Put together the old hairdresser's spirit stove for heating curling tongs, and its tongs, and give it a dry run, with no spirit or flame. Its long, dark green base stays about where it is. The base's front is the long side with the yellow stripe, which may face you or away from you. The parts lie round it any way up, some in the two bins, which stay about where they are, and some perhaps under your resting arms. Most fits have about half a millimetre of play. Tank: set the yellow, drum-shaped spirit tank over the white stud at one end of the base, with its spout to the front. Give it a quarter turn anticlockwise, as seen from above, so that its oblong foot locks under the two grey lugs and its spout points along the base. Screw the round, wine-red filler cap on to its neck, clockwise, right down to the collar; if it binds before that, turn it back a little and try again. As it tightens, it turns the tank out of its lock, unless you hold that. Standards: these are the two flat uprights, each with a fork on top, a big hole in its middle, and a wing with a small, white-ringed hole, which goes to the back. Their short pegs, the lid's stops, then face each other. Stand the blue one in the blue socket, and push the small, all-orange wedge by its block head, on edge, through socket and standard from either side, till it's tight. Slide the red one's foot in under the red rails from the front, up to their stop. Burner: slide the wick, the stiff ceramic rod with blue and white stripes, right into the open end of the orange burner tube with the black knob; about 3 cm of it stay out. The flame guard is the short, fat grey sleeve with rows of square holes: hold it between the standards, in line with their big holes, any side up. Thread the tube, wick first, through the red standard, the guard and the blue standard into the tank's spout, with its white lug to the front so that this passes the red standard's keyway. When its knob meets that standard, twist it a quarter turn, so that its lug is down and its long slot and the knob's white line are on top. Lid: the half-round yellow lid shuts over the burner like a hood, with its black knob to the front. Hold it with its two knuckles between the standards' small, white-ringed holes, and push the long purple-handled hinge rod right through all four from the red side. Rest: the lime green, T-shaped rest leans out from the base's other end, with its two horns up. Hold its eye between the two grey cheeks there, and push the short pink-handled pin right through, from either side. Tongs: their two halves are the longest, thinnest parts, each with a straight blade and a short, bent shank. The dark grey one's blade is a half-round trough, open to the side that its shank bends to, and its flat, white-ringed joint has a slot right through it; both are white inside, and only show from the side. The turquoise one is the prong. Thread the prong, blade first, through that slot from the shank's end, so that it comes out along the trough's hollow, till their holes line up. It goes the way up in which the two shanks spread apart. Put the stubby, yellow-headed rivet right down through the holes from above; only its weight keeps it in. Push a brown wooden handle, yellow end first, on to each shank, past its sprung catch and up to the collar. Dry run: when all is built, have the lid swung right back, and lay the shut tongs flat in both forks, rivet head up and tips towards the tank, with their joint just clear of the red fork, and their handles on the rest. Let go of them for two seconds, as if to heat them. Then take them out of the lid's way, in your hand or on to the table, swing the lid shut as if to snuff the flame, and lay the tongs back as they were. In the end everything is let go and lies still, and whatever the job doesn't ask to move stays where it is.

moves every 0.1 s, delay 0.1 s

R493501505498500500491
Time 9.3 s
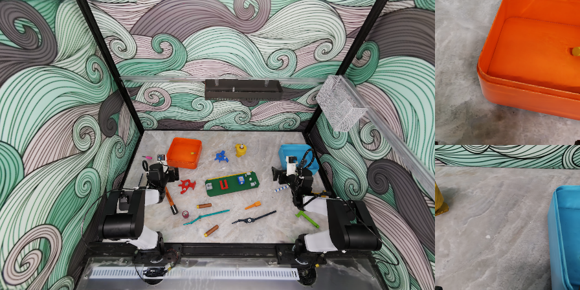C550 R586697380486536592599504514095 L436706382498552586600496505095

R486501509495499499491
R476501518491499498495
R469498525489500498500
R471500525488501498500
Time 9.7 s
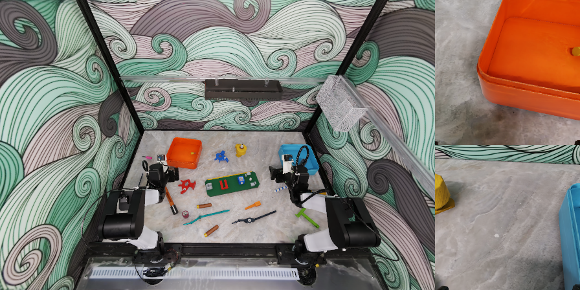C550 R581697383484541590599503516087 L436706382498552586600496505095

R472506523485503497500
R474511521483503497500
R471511523482503496500
R481509514486503497500
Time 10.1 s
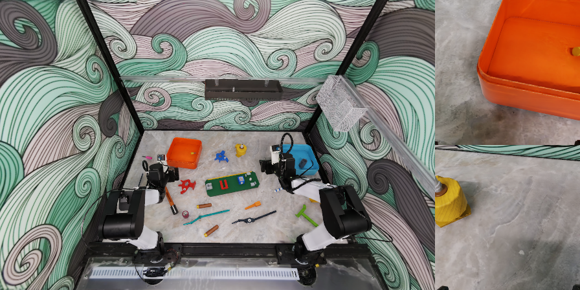C550 R569697392483552584598502518087 L436706382498552586600496505095

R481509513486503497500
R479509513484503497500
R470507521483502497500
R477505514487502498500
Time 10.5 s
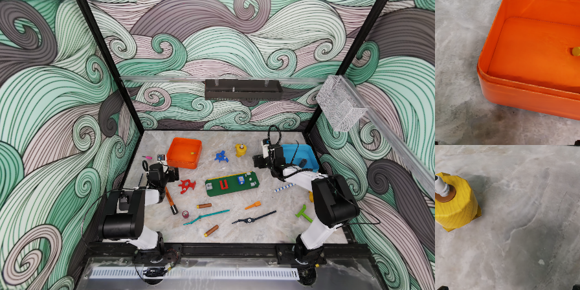C550 R561698399485563576598501518087 L436706382498552586600496505095

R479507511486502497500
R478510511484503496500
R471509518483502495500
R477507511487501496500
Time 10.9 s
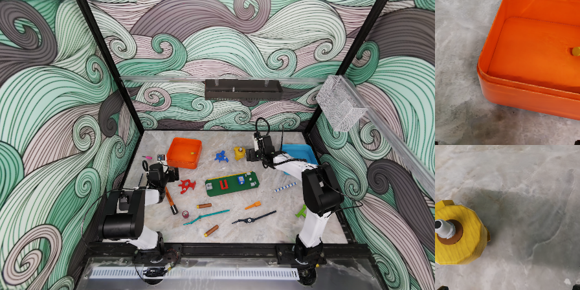C550 R552699407486572568598501518087 L436706382498552586600496505095

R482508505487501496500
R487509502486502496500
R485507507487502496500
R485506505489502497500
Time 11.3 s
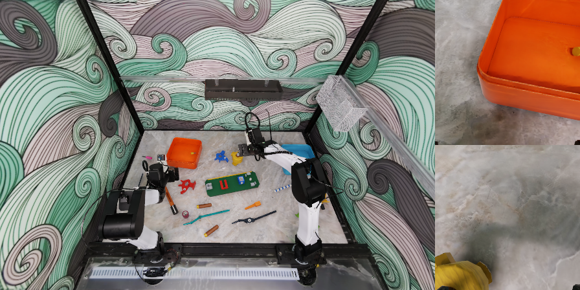C550 R544699412488578561598501519087 L436706382498552586600496505095

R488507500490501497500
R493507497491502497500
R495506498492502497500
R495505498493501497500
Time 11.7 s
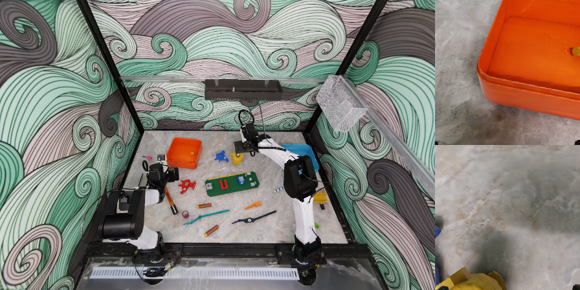C550 R539700415489583555598501519087 L436706382498552586600496505095

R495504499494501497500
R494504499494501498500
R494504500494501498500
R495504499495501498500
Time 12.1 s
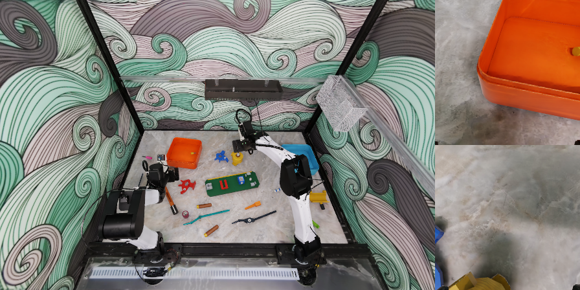C550 R537701417490585552598500519087 L436706382498552586600496505095

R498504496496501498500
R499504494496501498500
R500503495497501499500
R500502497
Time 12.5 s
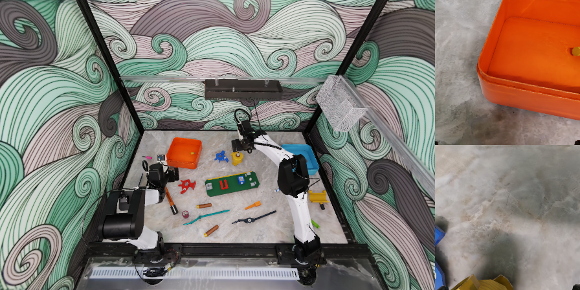C550 R537701417490586550598500519087 L436706382498552586600496505095

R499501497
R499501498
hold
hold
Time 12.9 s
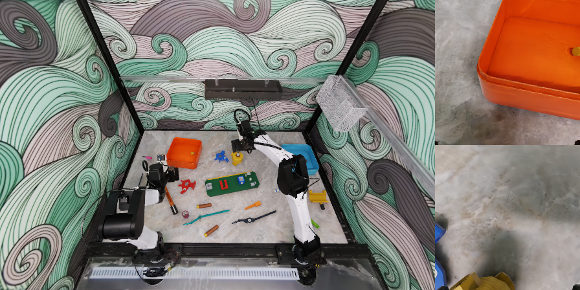C550 R536701416491587549598500519087 L436706382498552586600496505095

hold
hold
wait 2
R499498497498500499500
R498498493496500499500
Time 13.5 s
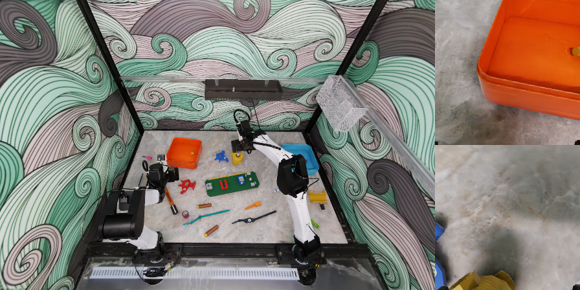C550 R536702416491587548598500518087 L436706382498552586600496505095

R495496483491499498500
R494496475488498497500
R495499474488498497500
R497502473487499497500
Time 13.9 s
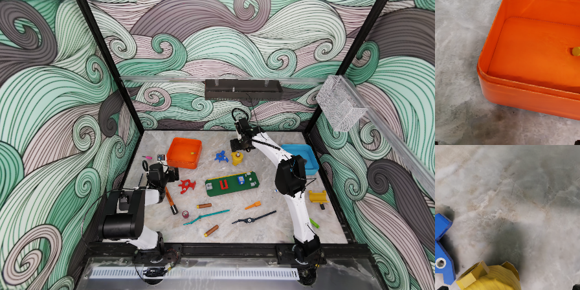C550 R535699414492589544598499519087 L436706382498552586600496505095

R499504474487499498500
R499504477488499498500
R499503478489499499500
R497503480489499499500
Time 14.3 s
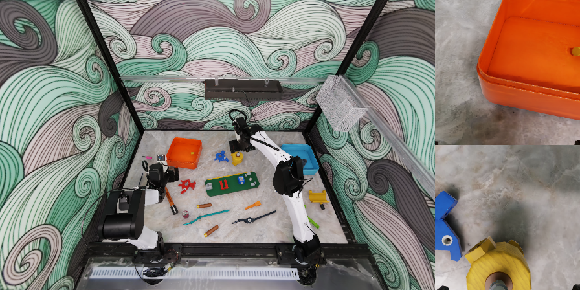C550 R534698408495593536598498519087 L436706382498552586600496505095

R497503483491499500500
R497504484491499500500
R498504482491499500500
R498502484492499500500
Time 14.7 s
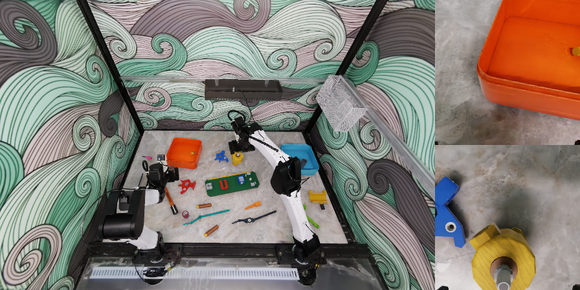C550 R533697406496595531598498520087 L436706382498552586600496505095

R498503486493498500500
R498503489494499500500
R498505491495499501500
R498505492496499501500
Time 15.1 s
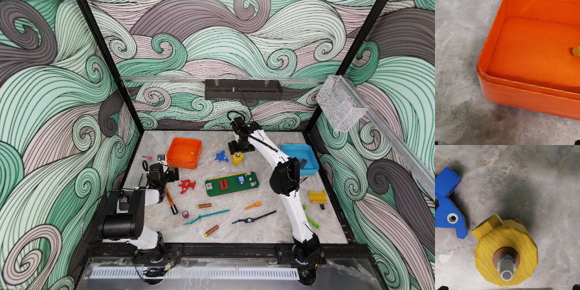C550 R533697404497596528598497520087 L436706382498552586600496505095

R499505492496499501500
R499505492496499501500
R499504492496499500500
R500503494
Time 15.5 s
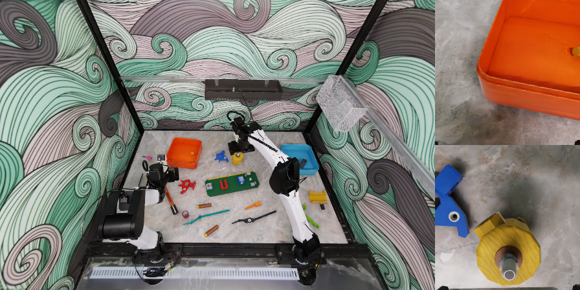C550 R533697403496596527598499520087 L436706382498552586600496505095

R500502496
hold
hold
hold
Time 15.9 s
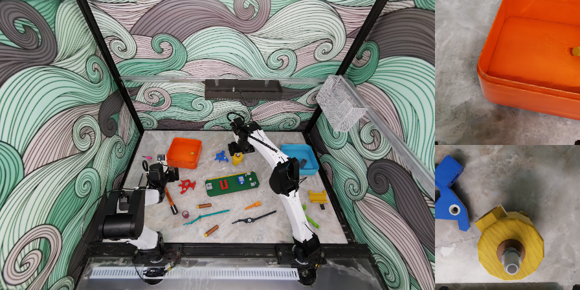C550 R532698402496597525598499521087 L436706382498552586600496505095

R502499501501499500500
R504498502
R506500503503497500500
R507498506505495502500
R505500507506495502500
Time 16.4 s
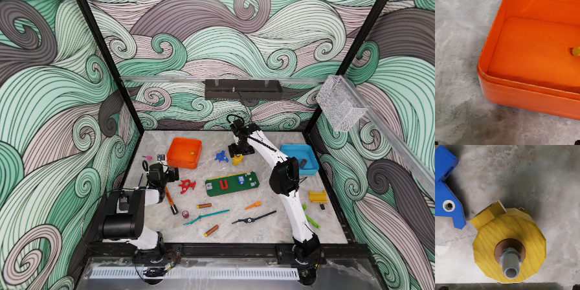C550 R533702400497598521598498522087 L436706382498552586600496505095

R501493513509495504500
R499492519510497504500
R499496519509498504500
R500494516507499503500
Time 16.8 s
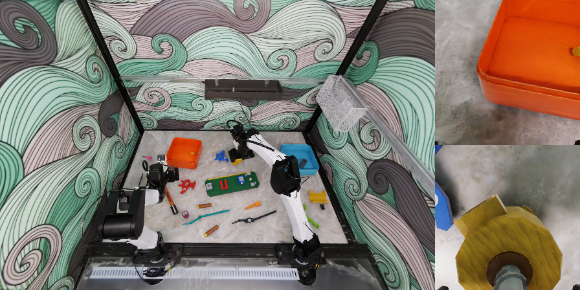C550 R534709400497598520597498526087 L436706382498552586600496505095

R501500514506499503500
R501502514505499502500
R502503513504500502500
R502503513504500502500
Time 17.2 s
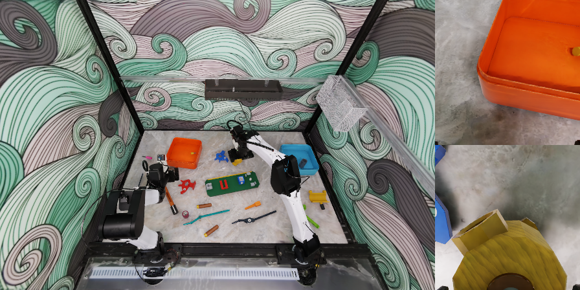C550 R533711402496597523596498526087 L436706382498552586600496505095

R502506512504500501500
R502508510
R503508509
R503506509
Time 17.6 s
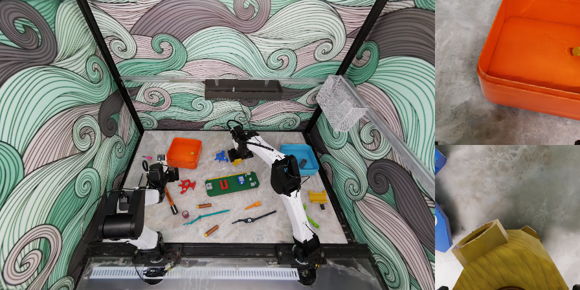C550 R533712403495597525596499526087 L436706382498552586600496505095

R500502508
R499498507502501501500
R499497507
R499495507
